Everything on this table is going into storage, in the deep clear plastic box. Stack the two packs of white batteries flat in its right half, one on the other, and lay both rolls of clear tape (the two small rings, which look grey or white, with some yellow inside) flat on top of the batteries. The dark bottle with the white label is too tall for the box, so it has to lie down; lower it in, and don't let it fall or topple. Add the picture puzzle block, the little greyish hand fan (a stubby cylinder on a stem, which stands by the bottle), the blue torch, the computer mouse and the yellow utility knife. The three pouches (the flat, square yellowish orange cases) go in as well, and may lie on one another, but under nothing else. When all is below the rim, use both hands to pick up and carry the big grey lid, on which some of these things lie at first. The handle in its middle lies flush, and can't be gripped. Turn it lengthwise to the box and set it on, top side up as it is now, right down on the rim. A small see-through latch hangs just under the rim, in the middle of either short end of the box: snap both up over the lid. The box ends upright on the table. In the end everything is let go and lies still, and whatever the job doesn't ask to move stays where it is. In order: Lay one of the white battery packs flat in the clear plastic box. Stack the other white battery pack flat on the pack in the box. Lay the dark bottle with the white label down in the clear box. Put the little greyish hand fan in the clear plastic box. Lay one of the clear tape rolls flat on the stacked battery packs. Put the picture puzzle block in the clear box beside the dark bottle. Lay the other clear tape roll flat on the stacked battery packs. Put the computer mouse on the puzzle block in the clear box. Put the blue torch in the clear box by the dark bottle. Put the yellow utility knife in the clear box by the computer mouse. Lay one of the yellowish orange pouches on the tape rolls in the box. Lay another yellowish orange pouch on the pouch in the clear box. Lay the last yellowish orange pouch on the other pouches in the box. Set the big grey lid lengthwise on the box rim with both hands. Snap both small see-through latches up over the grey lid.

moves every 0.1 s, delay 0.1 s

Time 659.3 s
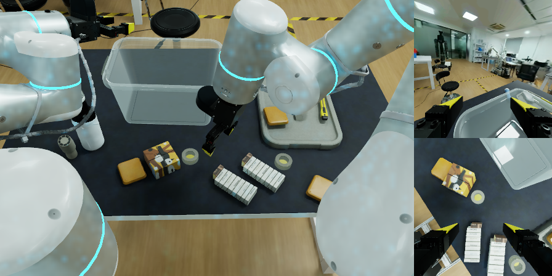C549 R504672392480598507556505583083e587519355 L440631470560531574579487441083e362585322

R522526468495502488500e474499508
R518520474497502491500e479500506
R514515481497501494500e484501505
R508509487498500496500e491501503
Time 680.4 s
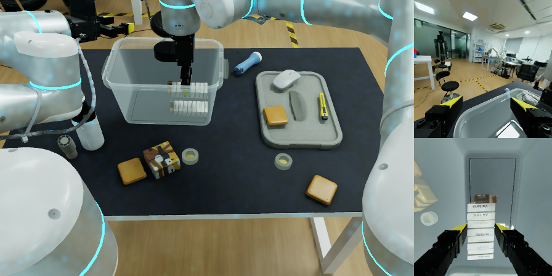C549 R483676446500600493503507600048e581567384 L440631470560531574579487441083e362585322

R499505501
hold
hold
hold
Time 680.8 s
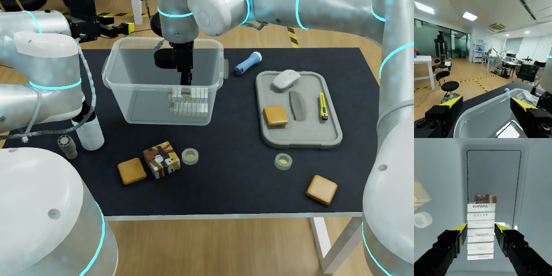C549 R484679446501600493503507600048e579568385 L440631470560531574579487441083e362585322

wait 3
R501505500
R501509501
R501512500
R500512500
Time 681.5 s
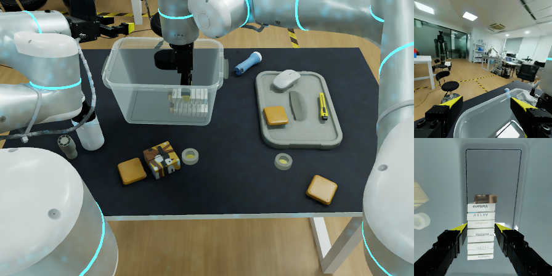C549 R483681447501600494503506600048e579568385 L440631470560531574579487441083e362585322

R500509500
R501508500
R501508501
R501507500
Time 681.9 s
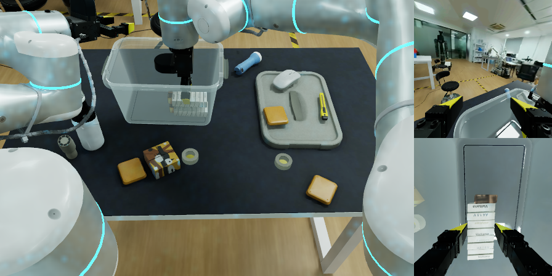C549 R483684447501600494503506600048e577569385 L440631470560531574579487441083e362585322

R501507499
R501506499
R502505500500500500514
R501502500500501500507
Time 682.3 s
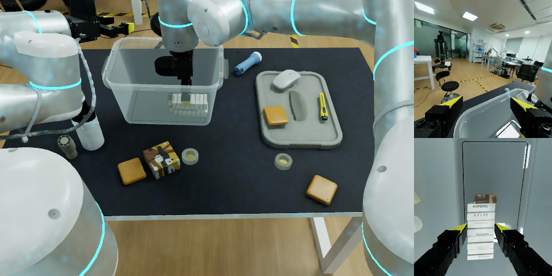C549 R483687447501600494503506600049e576569386 L440631470560531574579487441083e362585322

R501501500500501500505
hold
hold
R502501499
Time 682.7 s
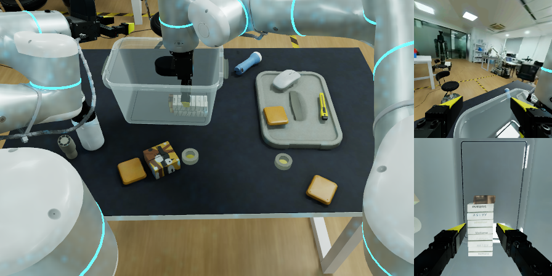C549 R483687447500600494503506600055e577569386 L440631470560531574579487441083e362585322

hold
R501495500
R501489500
R499484501500500500527
R498483502500500501527
R498488502500499501515
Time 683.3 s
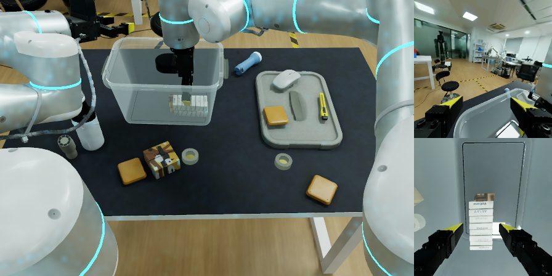C549 R484683447501600493504507600073e578569385 L440631470560531574579487441083e362585322

R499494501
R499498500
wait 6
R503490501e505498498
R513464503499500500500e518492494
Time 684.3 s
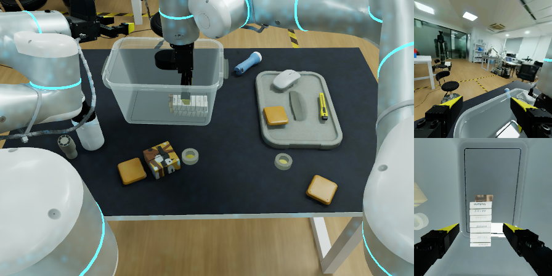C549 R484681447501600493503507600081e580568385 L440631470560531574579487441083e362585322

R526430507e534485487
R537403512501502503500e547479481
R545393511502502504500e550478476
R545404508503501503500e544481477
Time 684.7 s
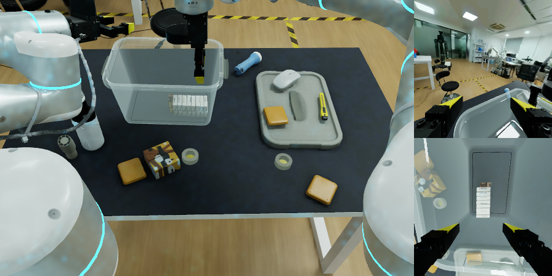C549 R496655447502600490502510600081e590563380 L440631470560531574579487441083e362585322

R531434505503501502500e529487483
R512469502e512494492
R502492500
hold
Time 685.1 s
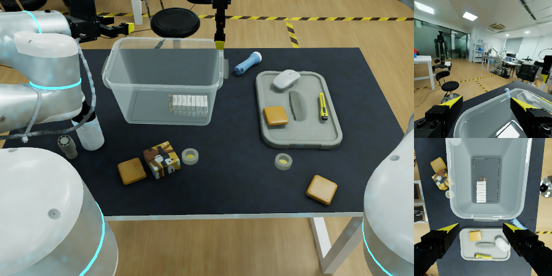C549 R507633449500600493503507600081e601559375 L440631470560531574579487441083e362585322

hold
hold
R505506500501498499500e503499498
R520519499503493497500e514497491
R541537494505487495500e528494481
